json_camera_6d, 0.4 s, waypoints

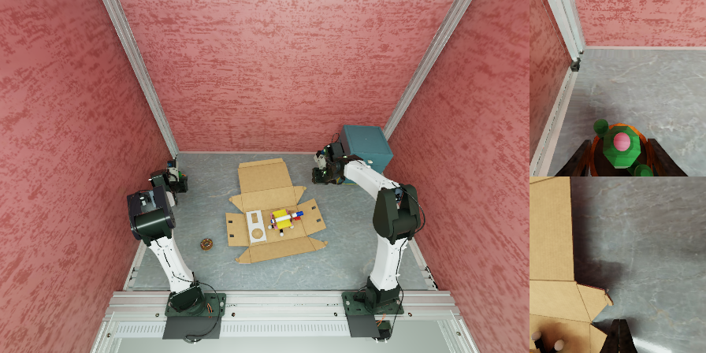R 225 18 972, -33 26 91, 94 3 33, 0. L -401 10 1017, -3 -38 93, 100 -1 3, 52. Camera 869, 2 -64 -77
{"right": {"position": [0.225, 0.018, 0.972], "rotation": [-0.059, -0.964, 0.259, 0.944, 0.031, 0.329], "gripper": 0.000}, "left": {"position": [-0.401, 0.010, 1.017], "rotation": [0.003, -0.926, -0.377, 1.000, -0.009, 0.030], "gripper": 0.052}}

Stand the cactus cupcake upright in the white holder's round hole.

{"right": {"position": [0.225, 0.017, 0.972], "rotation": [-0.057, -0.965, 0.255, 0.944, 0.031, 0.328], "gripper": 0.000}, "left": {"position": [-0.263, 0.053, 0.915], "rotation": [-0.006, -0.922, -0.387, 1.000, -0.017, 0.025], "gripper": 0.049}}
